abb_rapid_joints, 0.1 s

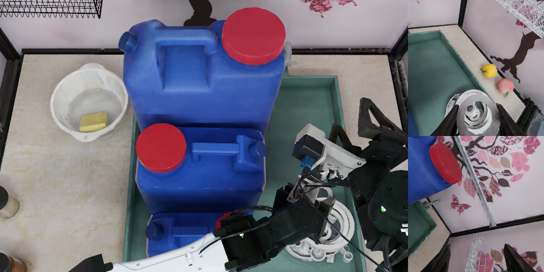R joints 29 61 94 -44 26 -62, 284 -225 500, 98 5 -17, 17 -38 91, 65. L joints -72 115 102 -18 -18 -32, 238 -232 254, 57 -67 -48, -60 -74 32, 47. Camera -2 -2 1076, 41 0 -91, 0 -100 0
T_ROB_R: MoveAbsJ [28.8,61.2,93.9,-43.6,25.7,-62.3], vmax, fine, tool0;
T_ROB_R: g_MoveTo 65.3;
T_ROB_L: MoveAbsJ [-71.5,115.0,102.3,-17.5,-18.1,-31.9], vmax, fine, tool0;
T_ROB_L: g_MoveTo 46.7;

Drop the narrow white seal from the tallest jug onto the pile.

T_ROB_R: MoveAbsJ [27.0,61.0,93.7,-43.7,23.4,-59.1], vmax, fine, tool0;
T_ROB_R: g_MoveTo 65.9;
T_ROB_L: MoveAbsJ [-73.7,121.6,104.6,-14.8,-22.2,-33.5], vmax, fine, tool0;
T_ROB_L: g_MoveTo 2.6;
